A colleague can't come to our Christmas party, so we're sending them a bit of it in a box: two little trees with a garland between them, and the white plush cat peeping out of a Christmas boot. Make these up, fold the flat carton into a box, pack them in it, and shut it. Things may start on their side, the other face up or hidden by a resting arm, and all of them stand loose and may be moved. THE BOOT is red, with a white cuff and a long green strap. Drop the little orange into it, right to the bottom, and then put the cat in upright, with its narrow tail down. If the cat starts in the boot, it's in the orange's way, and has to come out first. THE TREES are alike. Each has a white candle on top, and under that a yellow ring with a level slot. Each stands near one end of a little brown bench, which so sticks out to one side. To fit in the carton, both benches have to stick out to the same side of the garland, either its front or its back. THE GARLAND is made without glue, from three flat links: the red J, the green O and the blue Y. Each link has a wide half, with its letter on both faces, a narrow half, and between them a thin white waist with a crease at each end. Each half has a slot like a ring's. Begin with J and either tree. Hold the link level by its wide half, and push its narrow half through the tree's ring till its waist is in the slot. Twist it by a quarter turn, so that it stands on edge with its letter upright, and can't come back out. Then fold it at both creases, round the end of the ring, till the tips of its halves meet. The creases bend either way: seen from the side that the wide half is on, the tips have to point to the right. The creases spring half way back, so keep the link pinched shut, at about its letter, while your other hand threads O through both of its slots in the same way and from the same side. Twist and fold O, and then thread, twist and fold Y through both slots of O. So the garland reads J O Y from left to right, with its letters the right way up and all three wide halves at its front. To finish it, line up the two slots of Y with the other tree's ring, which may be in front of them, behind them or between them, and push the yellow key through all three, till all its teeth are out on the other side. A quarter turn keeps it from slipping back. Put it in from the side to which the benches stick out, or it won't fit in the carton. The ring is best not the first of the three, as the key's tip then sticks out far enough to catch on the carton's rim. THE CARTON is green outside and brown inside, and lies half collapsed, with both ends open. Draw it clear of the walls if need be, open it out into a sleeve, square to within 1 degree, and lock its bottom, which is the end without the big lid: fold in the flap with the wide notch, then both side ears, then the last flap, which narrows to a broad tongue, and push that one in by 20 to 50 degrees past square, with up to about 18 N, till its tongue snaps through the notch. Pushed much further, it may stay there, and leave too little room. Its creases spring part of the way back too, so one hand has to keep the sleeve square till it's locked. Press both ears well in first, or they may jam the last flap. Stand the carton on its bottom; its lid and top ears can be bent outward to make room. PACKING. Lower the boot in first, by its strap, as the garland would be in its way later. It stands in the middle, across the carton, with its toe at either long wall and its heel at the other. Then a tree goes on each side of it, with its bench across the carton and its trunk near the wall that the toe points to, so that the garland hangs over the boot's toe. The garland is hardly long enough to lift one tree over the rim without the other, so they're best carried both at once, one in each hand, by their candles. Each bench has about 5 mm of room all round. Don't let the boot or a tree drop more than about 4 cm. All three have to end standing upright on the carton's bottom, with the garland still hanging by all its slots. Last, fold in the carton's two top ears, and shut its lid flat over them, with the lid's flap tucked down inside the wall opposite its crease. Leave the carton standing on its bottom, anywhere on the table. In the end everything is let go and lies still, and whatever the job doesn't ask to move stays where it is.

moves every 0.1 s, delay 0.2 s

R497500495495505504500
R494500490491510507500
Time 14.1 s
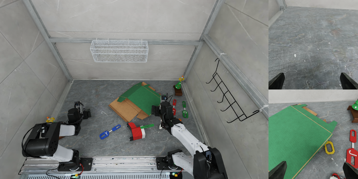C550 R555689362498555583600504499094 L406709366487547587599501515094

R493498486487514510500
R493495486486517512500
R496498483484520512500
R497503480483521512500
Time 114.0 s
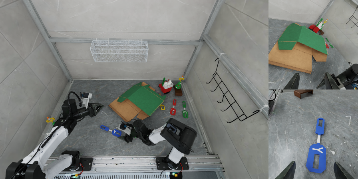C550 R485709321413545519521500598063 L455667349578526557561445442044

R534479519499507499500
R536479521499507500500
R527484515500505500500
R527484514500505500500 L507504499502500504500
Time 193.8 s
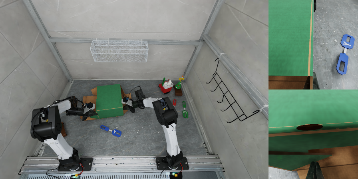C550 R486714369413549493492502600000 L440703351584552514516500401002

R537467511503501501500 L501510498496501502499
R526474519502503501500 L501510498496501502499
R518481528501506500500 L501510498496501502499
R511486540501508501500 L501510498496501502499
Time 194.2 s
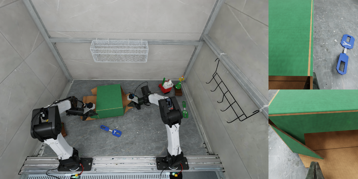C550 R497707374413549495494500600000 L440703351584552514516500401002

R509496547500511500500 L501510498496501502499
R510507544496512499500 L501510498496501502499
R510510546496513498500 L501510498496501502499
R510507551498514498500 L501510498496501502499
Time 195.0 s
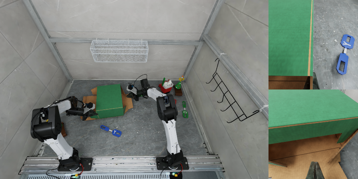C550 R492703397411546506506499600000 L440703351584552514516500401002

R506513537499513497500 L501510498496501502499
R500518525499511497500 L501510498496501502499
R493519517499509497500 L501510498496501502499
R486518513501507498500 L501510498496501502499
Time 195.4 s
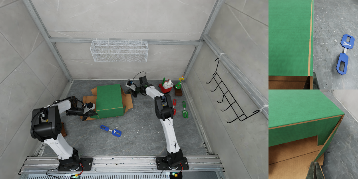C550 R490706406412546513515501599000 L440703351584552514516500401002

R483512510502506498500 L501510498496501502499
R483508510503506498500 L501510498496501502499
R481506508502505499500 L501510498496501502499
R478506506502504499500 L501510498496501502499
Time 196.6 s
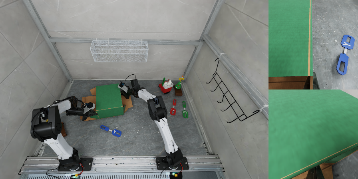C550 R473711408414548518521501598000 L440703352584552514517499401002

R486503500 L501510497497502502499
R486502501 L501510497497502502499
R486502500 L501510497498502502499
R485502499 L501510497498503502499
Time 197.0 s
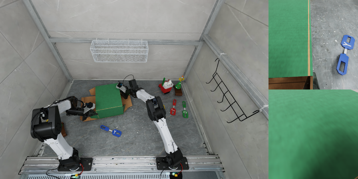C550 R470712407414548518521501598000 L439703352584552515518499402003

R486501499 L501510497498503502499
R489501499 L501510497498503502498
R491501499 L501510497498503502498
R493501499 L501510497498503502498
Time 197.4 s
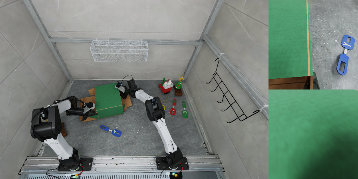C550 R468712407415549519522500598000 L439703352584552515518499402003

R494501500 L501510497498503502498
R494501500 L501510497498503502498
R494501500 L501510497498503502498
R494501499 L501510497498503502498
R494501499 L501510497498503502498
R495501499 L501510497498503502498
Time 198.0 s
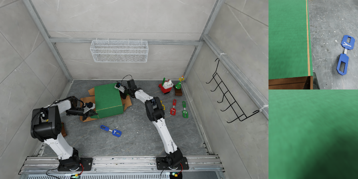C550 R468713407415549519521500598000 L439703352584552515518499402003

R495501499 L501510497498503502498
R495501499 L501510497498503502498
R495501499 L501510497498503502498
R495501499 L501510497498503502498
R495501500 L501510497498503502498
R496500500 L501510497498503502498
R500499502 L501510497498503502498
R503498504 L501510497498503502498
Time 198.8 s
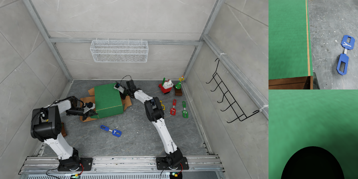C550 R466713406414549518521500598000 L439703352585551515518499402003

R503498504 L501510497498503502498
R503498504 L501510497498503502498
R503498504 L501510497498503502498
R503498504 L501510497498503502498
R502498503 L501510497498503502498
R502498503 L501510497498503502498
R502498503 L501510497498503502498
R502498503 L501510497498503502498
R502498503 L501510497498503502498
R502498503 L501510497498503502498
R502498503 L501510497498503502498
R502498503 L501510497498503502498
R517495503 L501510497498503502498
R531493504 L501510497498503502498
R545490503 L501510497498503502498
R555486502 L501510497498503502498
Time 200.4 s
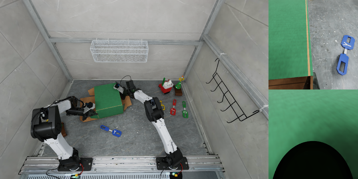C550 R466713406414547518520499598000 L439703352585551514518499402003

R561480505 L501510497498502502498
R560473505 L501510497497502502498
R555465500 L501510497497502502498
R551461495 L501510497497502502498
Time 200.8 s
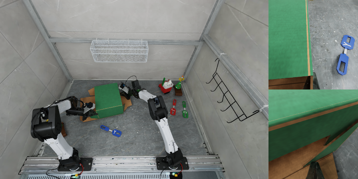C550 R481713408414548519521499598000 L440703352585551514517499401003

R538468492 L501510497497502503498
R534479478497496501500 L501510497497502502498
R534491466496494501500 L501510497497502502498
R534496461495494502500 L501510497497502502498
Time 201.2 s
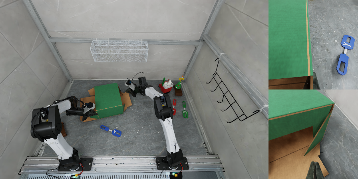C550 R491705410414547520521496598000 L440703352585551514517499401003

R532493460498493503500 L501510497497502502498
R534489460500494504500 L501510497497502502498
R534487459502493505500 L501510497497502502498
R527484469502494505500 L501510497497502502498
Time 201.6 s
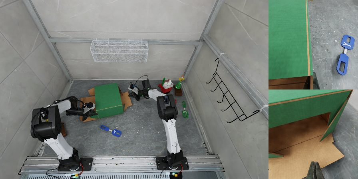C550 R498709397413547512514501599000 L440703352585551514517499401003

R526486469502494505500 L501510497497502502498
R526490465502494505500 L501510497497502503498
R527494461500494505500 L501510497497502502498
R523499470500496504500 L501510497497502502498
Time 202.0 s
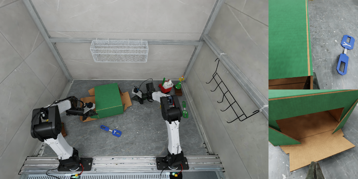C550 R504709388410544507507499600000 L440703352585551514517499401003

R516503480500497503500 L501510497497502502498
R512506484500498503500 L501510497497502503498
R511503488 L501510497497502502498
R510505490498500502500 L501510497497502502498
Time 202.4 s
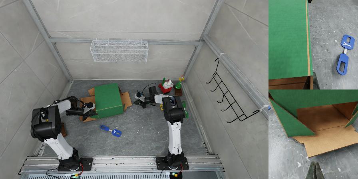C550 R508712382409542504503497600000 L440703352585551514517499401003

R510506491496501502500 L501510497497502502498
R511509491495501501500 L501510497497502502498
R511512489494501501500 L501510497497502503498
R510514489494501501500 L501510497497502502498
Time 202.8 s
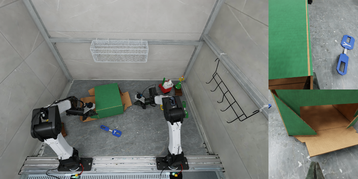C550 R508713381409541504502494600000 L440703352585551514517499401003

R511516489493501501500 L501510497497502502498
R510516489493501501500 L501510497497502502498
R510512490493501501500 L501510497497502502498
R510508490493501501500 L501510497497502502498
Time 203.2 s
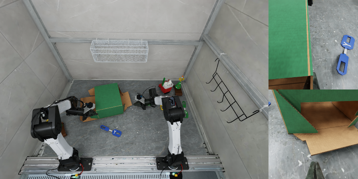C550 R508715381409541504502493600000 L440703352585551514517499401003

R510506490493501501500 L501510497497502502498
R511506490493502500500 L501510497497502503498
R511506490492502500500 L501510497497502502498
R511506489492502500500 L501510497497502502498
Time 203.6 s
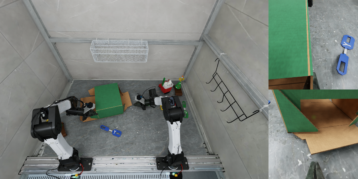C550 R508716381409540505502493600000 L440703352585551514517499401003

R510506490492501500500 L501510497497502502498
R510506490493501500500 L501510497497502502498
R511505490492502500500 L501510497497502503498
R511505490492502500500 L501510497497502503498
R510505490492502500500 L501510497497502502498
R510505490492501500500 L501510497497502502498
R510506490492501500500 L501510497497502503498
R511505490492502500500 L501510497497502503498
R511505490492502500500 L501510497497502502498
R511506490492502500500 L501510497497502502498
R511506490492501500500 L501510497497502502498
R511505490492501500500 L501510497497502503498
R510505490492502500500 L501510497497502503498
R511505490492502500500 L501510497497502502498
R510505490492502500500 L501510497497502502498
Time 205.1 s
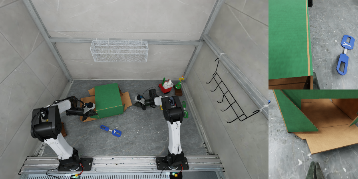C550 R508716381409540505502492600000 L440703352585551514517499401003

R510505490492502500500 L501510497497502503498
R510505490492502500500 L501510497497502503498
R511506490492502500500 L501510497497502502498
R511505491492502500500 L501510497497502502498
R509507494492500500500 L501510498497502503498
R507508498492498500500 L501510498497502503498
R506509501492497500500 L501510499497502502498
R506507500492496500500 L501510499497502502498
R506506496491496500500 L501510499497502503498
R507506495491496500500 L501510499497502503498
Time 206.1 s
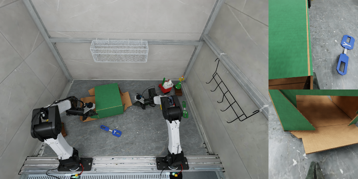C550 R507718384409541502499491600000 L440703352585551514517499401003

R507506495491497500500 L501510499497502503498
R507507495491497500500 L501510499498502503498
R508505492490498501500 L501510499498502503498
R508504490491499501500 L501510499498502503498
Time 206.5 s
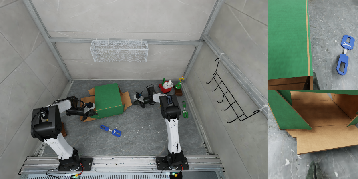C550 R506719387409542499495491599000 L440703352585551514517499401003

R509502488490500501500 L501510499497502503498
R509502489491500501500 L501510499497502503498
R509502490491500501500 L501510499498502503498
R509501491491501501500 L501510499498502503498
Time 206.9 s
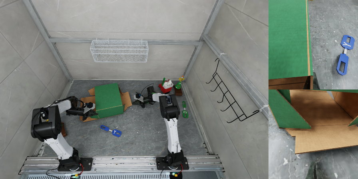C550 R506719387409541497493491599000 L440703352585551514517499401003

R509501491491501501500 L500510499497502503498
R509501491491501501500 L500510499497502503498
R509501491491501501500 L501510499497502503498
R509501491491501501500 L501510499497502503498
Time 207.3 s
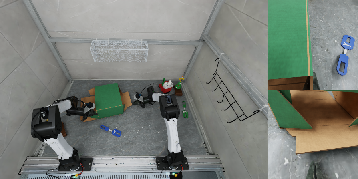C550 R506719387409541497493492599000 L440703352585551514517499401003

R509501491491501501500 L500510499498502503498
R509501491491501501500 L500510499498502503498
R507501492492501500500 L500510499498502503498
R507501494494501500500 L500510499497502503498
R505501496496501500500 L500510499497502503498
R504501497 L500510499498502503498
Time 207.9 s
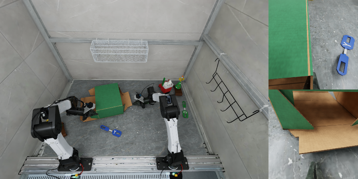C550 R507719385409541495493496600000 L440703352585551514517499401003

R503501497 L500510498498502503498
R503501497 L500510498498502503498
R503501497 L500510498498502503498
R503501497 L501510498498502503498
R503501497 L500510498498501503498
R503502497 L500510498498501503498
R503501497 L500510498498502503498
R502501498 L501510498498502503498
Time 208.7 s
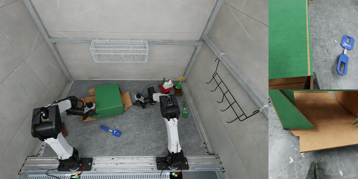C550 R507719385409540495493497600000 L440703352585551514517498401003

L500510498498502503498
L500510498498501503498
L500510498498501503498
L500510498498502503498
L500510498498502503498
L500510498498502503498
L500510498498501503498
L500510498498501503498
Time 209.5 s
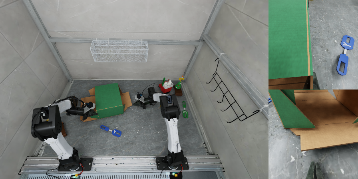C550 R508720384408540494493498600000 L440703352585551514517499401003

L500510498498501503498
L500510498498502503498
L500510498498502503498
L500510498498502503498
L500510498498501503498
L500510498498501503498
L500510498498501503498
L500510498498502503498
L500510498498502503498
L500510498498502503498
L500510498498501503498
L500510498498501503498
L500510498498501503498
L500510498498502503498
L500510498498502503498
L500510498498501503498
L500510498498501503498
L500510498498501503498
L500510498498502503498
L500510498498502503498
L500510498498501503498
L500510498498501503498
L500510498498501503498
R494499499 L500510498498502503498
R488499497 L500510498498502503498
R484499497 L500510498498501503498
R481499498 L500510498498501503498
R480498498 L500510498498501503498
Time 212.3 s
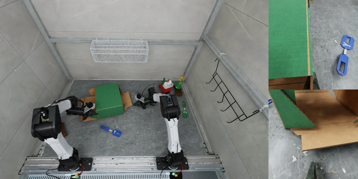C550 R507720383409540495494500600000 L440703352585551514517499401003

R485499500 L500510498498502503498
R488498502 L500510498498502503498
R488498502 L500510498498501503498
R486498501 L500510498498501503498
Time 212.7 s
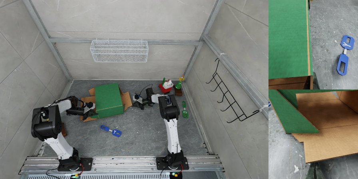C550 R503720382409541494494501600000 L440703352585551514517499401003

R485498500 L500510498498501503498
R486498501 L500510498498502503498
R489498501 L500510498498502503498
R491498502 L500510498498502503498
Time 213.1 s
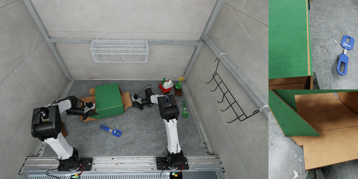C550 R501720381409541494494501600000 L440703352585551514517499401003

R492498501503499501500 L500510498498501503498
R492498501503499501500 L500510498498501503498
R492498501503499501500 L500510498498501503498
R492498501503499501500 L500510498498501503498
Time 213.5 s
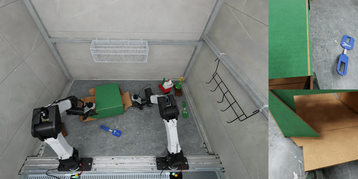C550 R501720382409541495495501600000 L440703352585551514517499401003

R492498501503498501500 L500510498498502503498
R492498501503498501500 L500510498498502503498
R492498501503498501500 L500510498498501503498
R492498501503498501500 L500510498498501503498
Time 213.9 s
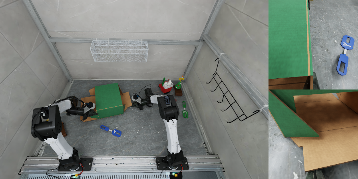C550 R501720382409541495495501600000 L440703352585551514517499401003

R492498501503499501500 L500510498498501503498
R492498501503499501500 L500510498498502503498
R492498501503498501500 L500510498498502503498
R492498501503498500500 L500510498498501503498
R492498501503498500500 L500510498498501503498
R492498502503498501500 L500510498498501503498
R492497502503498501500 L500510498498502503498
R492497502503498501500 L500510498498502503498
R492498502503498501500 L500510498498501503498
R492498502503498501500 L500510498498501503498
R491497502503498501500 L500510498498501503498
R492498502503498501500 L500510498498502503498
R492497502503498501500 L500510498498502503498
R492498502503498501500 L500510498498501503498
R491498502503498501500 L500510498498501503498
R491494502503499493500 L500510498498501503498
R491490502504499486500 L500510498498502503498
R490486501504499481500 L500510498498502503498
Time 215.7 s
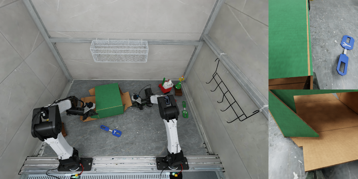C550 R501720382409541495495501600000 L440703352585551514517499401003

R489482501505498480500 L500510498498501503498
R488478500505498483500 L500510498498501503498
R487474502505498485500 L500510498498501503498
R484473502505498491500 L500510498498502503498
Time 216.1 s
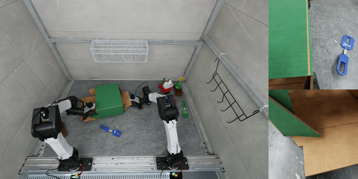C550 R500719380420560494496504600000 L440703352585551514517499401003

R480474502505498496500 L500510498498501503498
R475474501506497501500 L500510498498501503498
R471472500506496504500 L500510498498501503498
R469470501506496507500 L500510498498502503498
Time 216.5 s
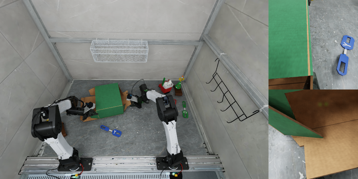C550 R500719379430571495498505600000 L440703352585551514517499401003

R467469502507496509500 L502510498498502503498
R464467501507495510500 L503510499498501503498
R461466501508494510500 L504510499498501503498
R460466500508494511500 L505510499498501503498
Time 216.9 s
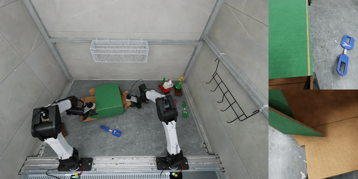C550 R500719379432573495500507600000 L440703352585551514517499401003

R460465500508493511500 L507510500498501503498
R460465500508493512500 L510510500498502503498
R460465500508492513500 L509510500498502503498
R460465500508492513500 L509510499498502503498
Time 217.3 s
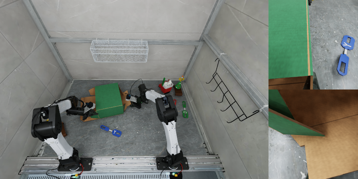C550 R500719379434575496501507600000 L440703352585551514517499401003

R459464499508491514500 L508510498498502503498
R459464499508491514500 L508510498498502503498
R459464499508491514500 L508510498498502503498
R459464499508491514500 L508510498498502503498
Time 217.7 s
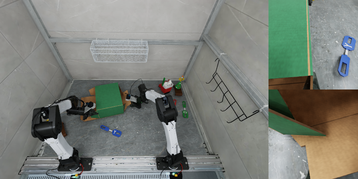C550 R501719380435575496502507600000 L440703353585551514517499402003

R459464499508491514500 L507510498498502503498
R459464498508491515500 L507510497498502503498
R471467502508491515500 L506510497498502503498
R484471505508491514500 L504510497498502503498
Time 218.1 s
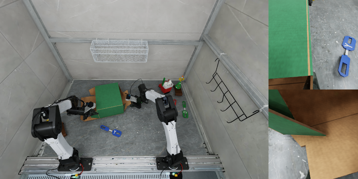C550 R501719380435576496502507600000 L440703353585551514517499402003

R496475509508491514500 L502510496498502503498
R507478512507492514500 L501510496498502503498
R509480514506495513514 L499510495498502503498
R510484516505498511506 L497510495498502503498
R504485515501504510505 L497510495498502503498
